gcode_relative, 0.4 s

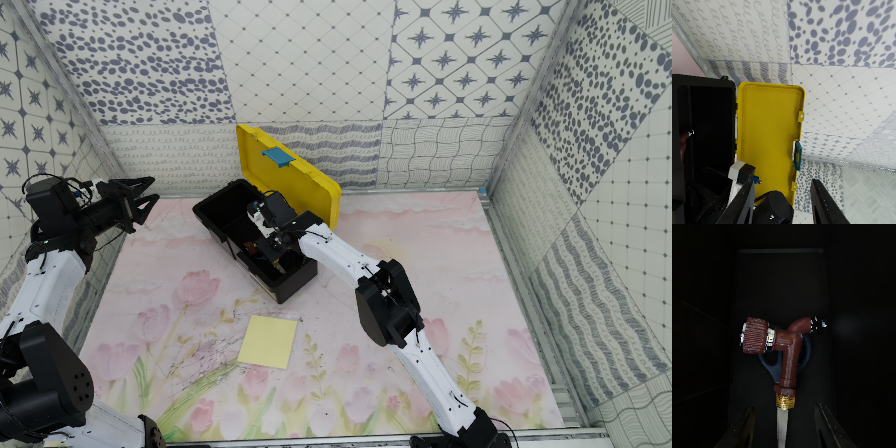R 483 109 91, 43 40 -81, 68 -73 0, 43. L 476 340 316, 84 -50 -22, 20 -9 97, 41. Camera -103 -47 893, 63 -2 -78, -3 -100 0

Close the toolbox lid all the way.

T1 G91 G1 X-8.2 Y-7.4 Z54.6 A2.8 B-3.3 C-1.1 S44.3
T2 G91 G1 X4.4 Y-6.4 Z1.4 A0.5 B0.4 C-0.1 S41.1
